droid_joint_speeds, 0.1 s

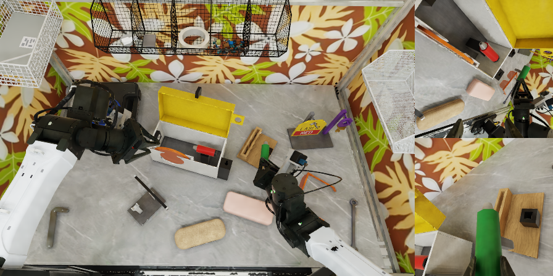R joints 27 71 26 19 19 47, 341 -185 136, 89 11 -43, -17 -82 -55, 24. L joints -11 93 90 -63 34 -46, 341 142 246, 22 -62 -75, 38 -66 65, 38. Camera 66 -2 834, 46 -1 -89, 1 -100 1

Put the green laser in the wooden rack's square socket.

[-0.05, 0.68, 0.23, 0.39, 0.32, 0.37, 1.00, 0.00, 0.00, 0.00, 0.00, 0.00, 0.00, 0.59]
